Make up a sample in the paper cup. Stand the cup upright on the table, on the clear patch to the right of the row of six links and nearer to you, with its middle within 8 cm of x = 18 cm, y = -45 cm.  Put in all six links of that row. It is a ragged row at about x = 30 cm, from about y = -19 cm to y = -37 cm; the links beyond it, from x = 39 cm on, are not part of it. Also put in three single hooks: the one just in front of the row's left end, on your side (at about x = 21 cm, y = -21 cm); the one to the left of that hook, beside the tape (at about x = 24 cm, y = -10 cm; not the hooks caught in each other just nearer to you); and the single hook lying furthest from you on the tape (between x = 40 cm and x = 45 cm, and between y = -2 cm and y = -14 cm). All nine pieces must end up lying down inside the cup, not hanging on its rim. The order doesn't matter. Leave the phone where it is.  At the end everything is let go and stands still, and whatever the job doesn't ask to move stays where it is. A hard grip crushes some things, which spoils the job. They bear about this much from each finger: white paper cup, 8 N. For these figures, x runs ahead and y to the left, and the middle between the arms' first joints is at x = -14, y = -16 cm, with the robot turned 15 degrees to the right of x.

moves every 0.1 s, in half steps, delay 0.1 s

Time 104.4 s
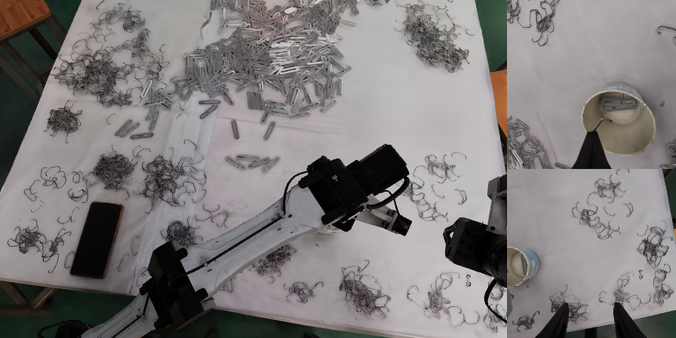C570 R588640272512593535595500468045 L548664294535591520456535417001

L498514500
L500506502
hold
hold
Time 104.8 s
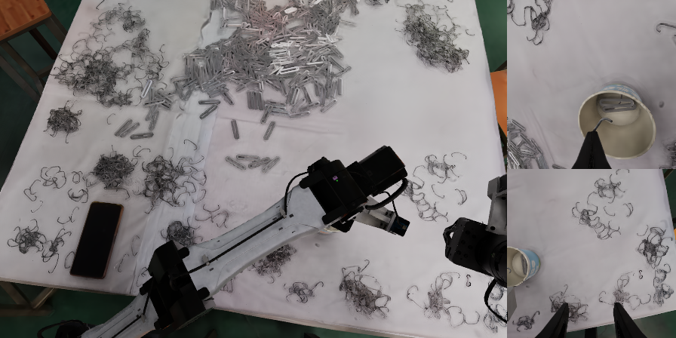C570 R588640272512593535595500468045 L547666294534592519456534417001

L500518502498500504500
L498534500496500506500
L498558500495500510500
L496584500493500515500
L494602500491500517500
L494612498489500519500
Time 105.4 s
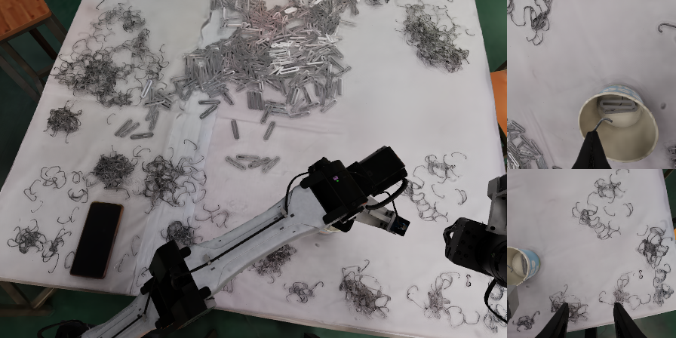C570 R588640272512593535595500468045 L548668294534592519456533417001

L494598498491500517500
L496580500493500515500
L496558500495500510500
L498546500497500508500
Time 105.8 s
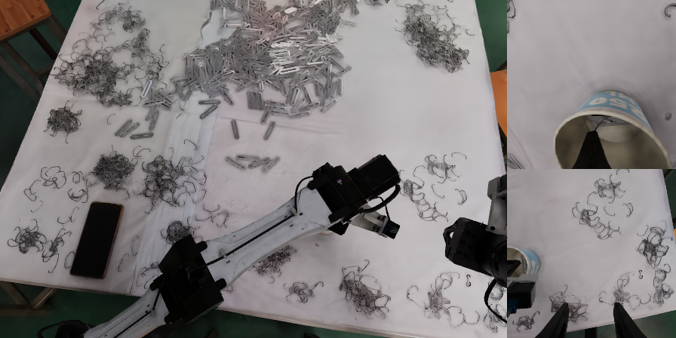C570 R588640272512593535595500468045 L547679294528595516454527415001

L496534500496500506512
L496530500496500506512
L496530500496500506508
L496530500496500506500
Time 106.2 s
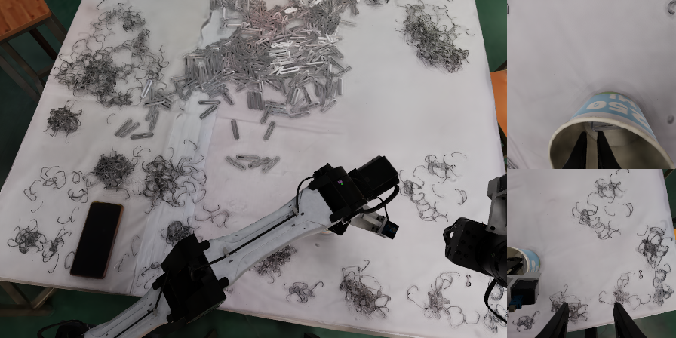C570 R588640272512593535595500468045 L547680294527595515454527415012

L494532498496500506500
L494532498497500508500
L494510498498500504500
L494480498502500498500
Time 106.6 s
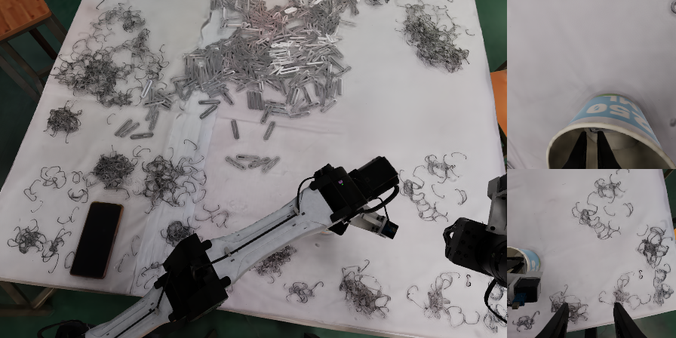C570 R588640272512593535595500468045 L548682294527595515454526415012

L494432498505500492500
L494392500509500483500
L491362511512498479500
L481352518512496477500
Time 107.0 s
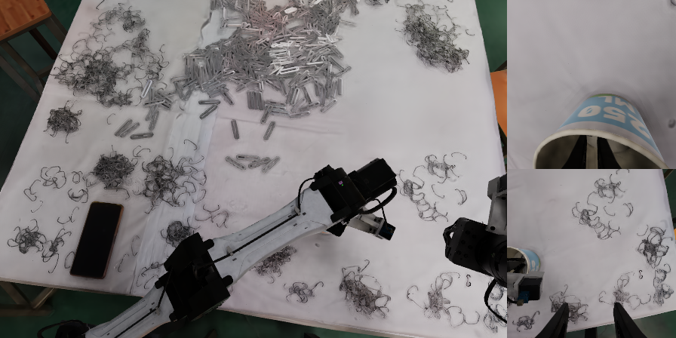C570 R588640272512593535595500468045 L547681294526595515454526415012

L464384527507492481500
L445428539501488490500
L419466561496484496511
L406482576492480499511
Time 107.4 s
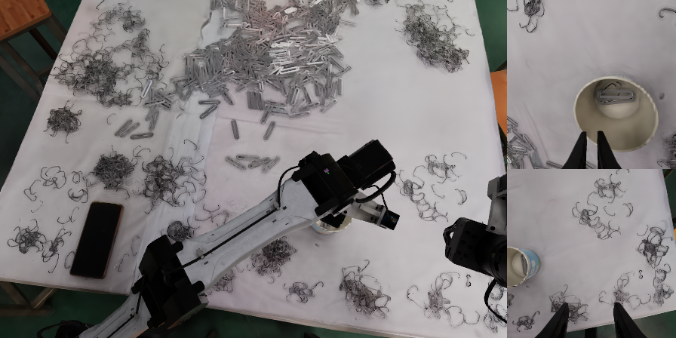C570 R588640272512593535595500468045 L542668297532593517459530414015

L389490587490476499507
L379488596492474497500
L373492597492474497500
L375494596492476495500
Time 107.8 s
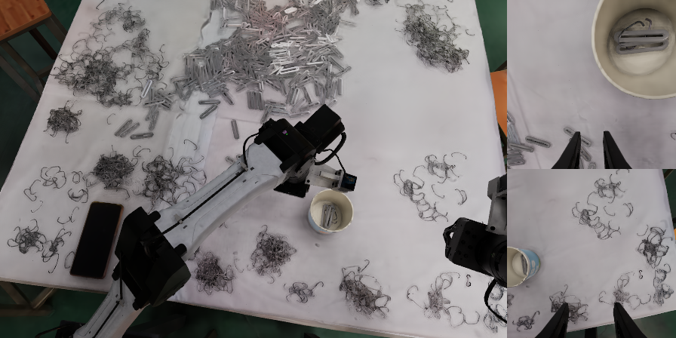C570 R588640272512593535595500468045 L526674310525596514471521407024

L389494587494480495500
L398500577492482497500
L420518553490488501500
L441534535486494503500
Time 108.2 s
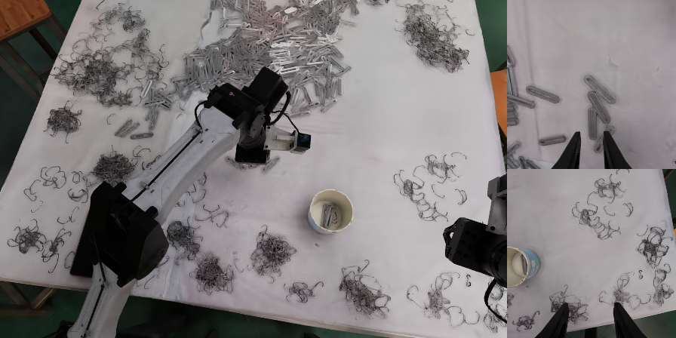C570 R588640272512593535595500468045 L503676328524596514490517402024

L465548513486500505500
L482550497486504505500
L491536489488504505500
L497524490492504503500
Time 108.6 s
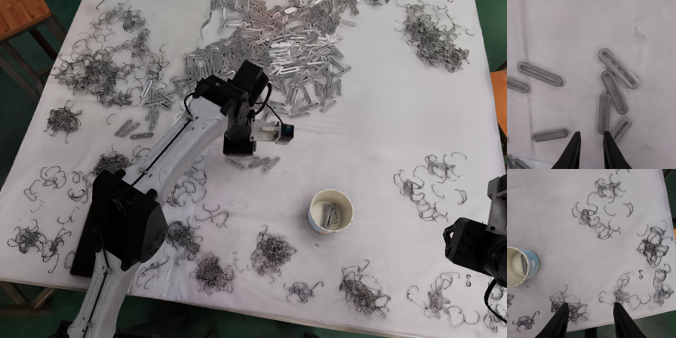C570 R588640272512593535595500468045 L496683333521597509493511401024

L499514492494506500500
L500510494496504500500
L500504494
L500502494
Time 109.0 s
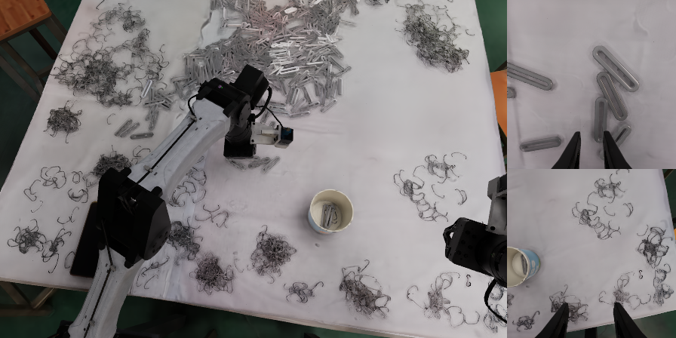C570 R588640272512593535595500468045 L496686332520598507493508401024

L498500496
L498500496
L500500494
L500500494
L500500494
L498500496
L498500496
L498500496
